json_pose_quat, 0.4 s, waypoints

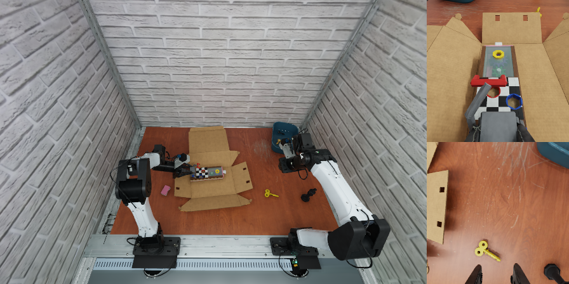R 300 -271 203, 41 8 -91, 19 -98 0, 29. L 345 179 90, 12 -89 -44, -99 -13 -1, 30. Camera -124 64 901, 63 -1 -78, 0 -100 1
{"right": {"position": [0.300, -0.271, 0.203], "rotation": [0.021, -0.973, -0.090, -0.212], "gripper": 0.029}, "left": {"position": [0.345, 0.179, 0.090], "rotation": [0.346, 0.636, -0.561, 0.402], "gripper": 0.030}}

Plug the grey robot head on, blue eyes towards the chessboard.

{"right": {"rotation": [0.022, -0.973, -0.090, -0.212]}, "left": {"position": [0.343, 0.179, 0.111], "rotation": [0.321, 0.668, -0.521, 0.424], "gripper": 0.024}}
